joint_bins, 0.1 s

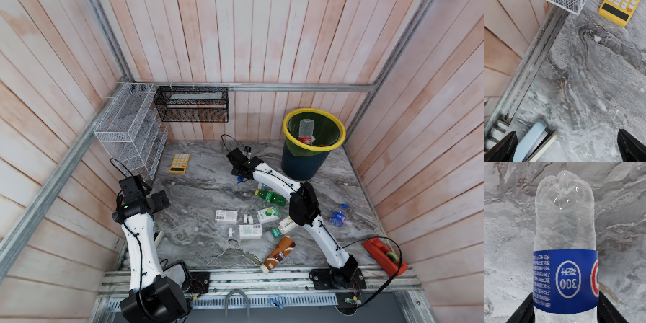R joints 44 146 134 -49 21 50, 482 66 74, 59 5 -80, -15 -97 -18, 50. L joints 28 62 57 -54 1 1, 243 428 181, 48 23 -85, 45 -89 2, 90. Camera -110 87 895, 62 -2 -78, -3 -100 1

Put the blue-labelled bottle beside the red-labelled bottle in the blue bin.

125 115 122 127 128 121 26 128 128 128 128 128 128 255
